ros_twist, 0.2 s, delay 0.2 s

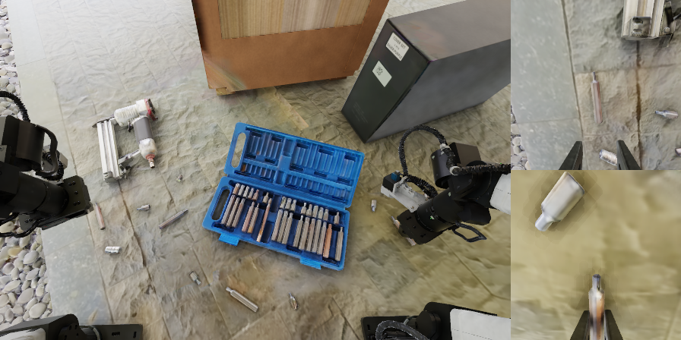R 202 -356 15, 0 -1 -100, 43 -91 1, 12. L 241 351 87, 20 9 -98, 39 -92 0, 29. Camera 56 0 566, 49 -2 -87, -2 -100 1

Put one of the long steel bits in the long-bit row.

right_twist: {linear: {x: 0.000, y: 0.000, z: 0.000}, angular: {x: 0.00, y: 0.00, z: 0.00}}
right_gripper: {position: 0.000}
left_twist: {linear: {x: 0.007, y: 0.007, z: -0.104}, angular: {x: 0.02, y: -0.04, z: 0.19}}
left_gripper: {position: 0.028}
